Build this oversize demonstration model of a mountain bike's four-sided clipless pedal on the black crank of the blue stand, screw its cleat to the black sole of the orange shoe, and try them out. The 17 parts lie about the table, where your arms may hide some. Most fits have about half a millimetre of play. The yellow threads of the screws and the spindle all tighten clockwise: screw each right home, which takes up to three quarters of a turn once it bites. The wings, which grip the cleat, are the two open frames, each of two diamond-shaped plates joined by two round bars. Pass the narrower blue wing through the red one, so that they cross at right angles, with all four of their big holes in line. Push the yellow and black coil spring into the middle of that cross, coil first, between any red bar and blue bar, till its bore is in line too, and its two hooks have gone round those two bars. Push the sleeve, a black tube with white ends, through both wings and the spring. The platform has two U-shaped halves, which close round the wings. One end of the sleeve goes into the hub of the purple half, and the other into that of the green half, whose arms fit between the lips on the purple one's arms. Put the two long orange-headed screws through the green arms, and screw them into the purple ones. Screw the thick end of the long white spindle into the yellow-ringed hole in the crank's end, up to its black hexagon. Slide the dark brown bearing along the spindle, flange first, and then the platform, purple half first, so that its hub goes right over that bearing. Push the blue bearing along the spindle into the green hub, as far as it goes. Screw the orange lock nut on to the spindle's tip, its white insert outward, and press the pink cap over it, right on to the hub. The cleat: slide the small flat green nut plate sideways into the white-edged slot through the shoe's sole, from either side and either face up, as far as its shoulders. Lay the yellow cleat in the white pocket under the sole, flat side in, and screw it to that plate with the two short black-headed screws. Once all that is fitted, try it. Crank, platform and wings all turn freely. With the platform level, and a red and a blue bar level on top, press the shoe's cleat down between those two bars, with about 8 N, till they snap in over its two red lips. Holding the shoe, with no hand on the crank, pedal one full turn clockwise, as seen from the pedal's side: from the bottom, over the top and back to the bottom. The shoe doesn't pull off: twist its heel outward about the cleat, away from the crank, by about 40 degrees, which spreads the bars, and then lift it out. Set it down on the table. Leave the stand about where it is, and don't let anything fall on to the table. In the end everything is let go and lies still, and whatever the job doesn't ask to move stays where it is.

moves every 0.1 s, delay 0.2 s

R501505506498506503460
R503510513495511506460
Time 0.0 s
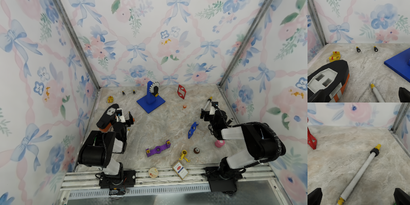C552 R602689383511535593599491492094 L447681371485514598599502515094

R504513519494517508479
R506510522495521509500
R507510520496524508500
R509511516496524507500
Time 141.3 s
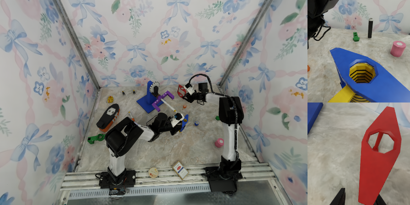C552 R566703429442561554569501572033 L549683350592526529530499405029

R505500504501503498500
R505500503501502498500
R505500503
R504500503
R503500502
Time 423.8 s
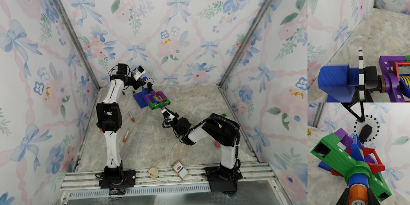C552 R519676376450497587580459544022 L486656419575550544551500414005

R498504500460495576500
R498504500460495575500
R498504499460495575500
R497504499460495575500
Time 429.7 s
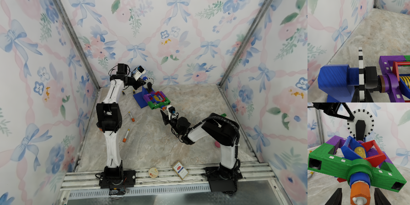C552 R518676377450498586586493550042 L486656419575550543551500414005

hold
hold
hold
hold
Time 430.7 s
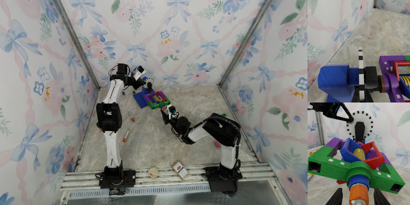C552 R518676377450498586586494550039 L486656419575550543551500414005

R500499500500500500493
R500500500500500500493
R500500500501500500493
R500500500500500500493
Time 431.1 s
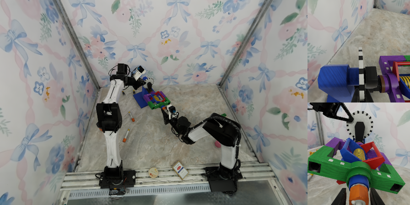C552 R518675377450498586586494550029 L486656419575550543551500414005

R500500500500500500493
R500500500500500500493
R500500499500500500493
R500500499500500500495
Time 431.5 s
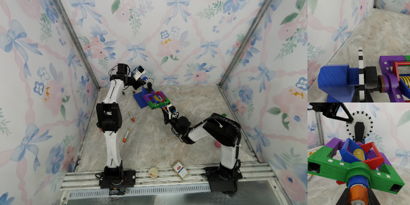C552 R518675377450498587586494550022 L486656419575550543551500414005

R500500499500500500506
hold
hold
hold
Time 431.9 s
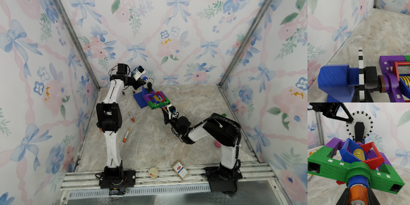C552 R518675377450498587586494550022 L486656419575550543551500414005

hold
R500500499491499518500
R500500500482499536500
R500500500474498551500
R500500500470497559500
R500500500467497564500
R500502500465497568500
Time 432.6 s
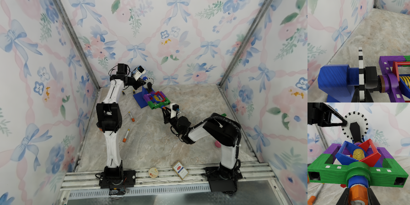C552 R518675377450498587583526549022 L486656419575550543550500414005

R500502500473498552500 L499502500
R501501501481499536506 L499502499
R501501501489500522500 L499503499
R501501501493500515500 L499503499
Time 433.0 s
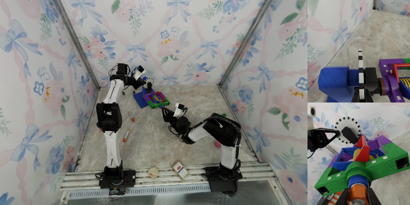C552 R517675377450498587558573535024 L486656419575549543550500413005

R500501500495500510500 L499503499
R501501500496500507500 L499503499
R500501500498500505500 L499502499
L499502499
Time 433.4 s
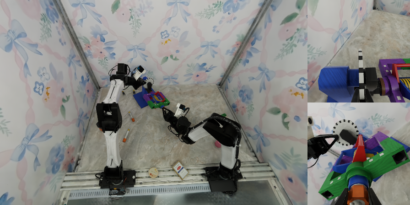C552 R518675377450498587548582530024 L486656419575549543550500413005

L499503499
L499502500
L498502500
L498502500
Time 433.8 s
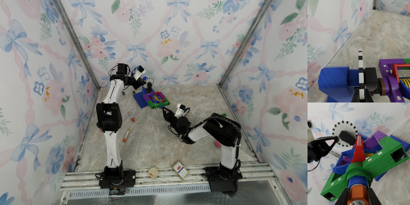C552 R518675377450498587545585527024 L486656419575549544550500414005

hold
hold
hold
hold
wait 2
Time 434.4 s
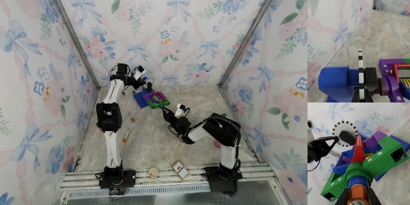C552 R518675377451498587545585528024 L486656419575549544550500414005

hold
R500500500500500499518
R500500500500500499518
R500501500500500499512
